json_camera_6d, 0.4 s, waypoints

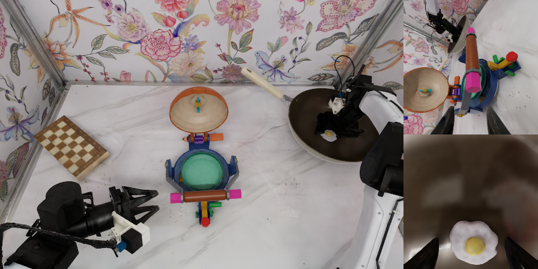R 451 -5 845, 2 40 91, 99 14 -9, 80. L -116 159 565, 87 -17 47, 0 94 34, 39. Camera 696, 1 -58 -81
{"right": {"position": [0.451, -0.005, 0.845], "rotation": [0.164, -0.904, 0.396, 0.986, 0.140, -0.088], "gripper": 0.080}, "left": {"position": [-0.116, 0.159, 0.565], "rotation": [0.500, 0.296, -0.814, -0.001, 0.940, 0.341], "gripper": 0.039}}

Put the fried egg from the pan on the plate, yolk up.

{"right": {"position": [0.455, -0.004, 0.845], "rotation": [0.159, -0.905, 0.394, 0.987, 0.135, -0.086], "gripper": 0.075}, "left": {"position": [-0.116, 0.159, 0.565], "rotation": [0.505, 0.292, -0.812, -0.001, 0.941, 0.338], "gripper": 0.040}}
